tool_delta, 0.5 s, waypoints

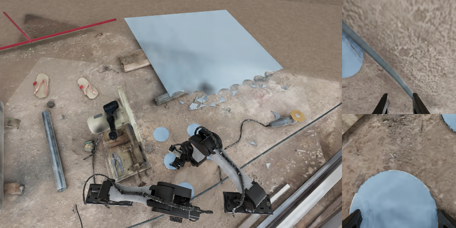R 40 1204 390, -63 75 19, 42 13 90, 93. L 48 1153 70, -2 100 0, -17 0 -99, 31. Camera 1224, 1 85 52, 100 -2 0

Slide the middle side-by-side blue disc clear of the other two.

R475454502504492505500 L500500500500500500501
